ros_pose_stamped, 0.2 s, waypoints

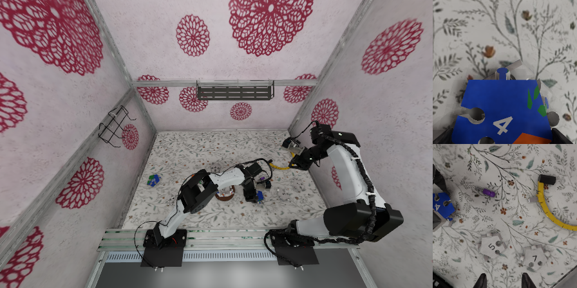R 281 -318 233, 20 20 -96, 70 -71 0, 30. L 201 -158 25, -22 -46 -86, -98 7 21, 80. Camera -56 59 799, 64 0 -77, 0 -100 0
right_pose: {position: {x: 0.2813, y: -0.3183, z: 0.2327}, orientation: {x: -0.915, y: -0.377, z: -0.133, w: 0.056}}
right_gripper: {position: 0.0302}
left_pose: {position: {x: 0.2014, y: -0.1583, z: 0.0249}, orientation: {x: 0.675, y: -0.690, z: 0.091, w: 0.245}}
left_gripper: {position: 0.0802}

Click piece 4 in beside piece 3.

right_pose: {position: {x: 0.2819, y: -0.3189, z: 0.2322}, orientation: {x: -0.915, y: -0.376, z: -0.132, w: 0.058}}
right_gripper: {position: 0.0304}
left_pose: {position: {x: 0.2025, y: -0.1586, z: 0.0351}, orientation: {x: 0.674, y: -0.691, z: 0.093, w: 0.244}}
left_gripper: {position: 0.0392}
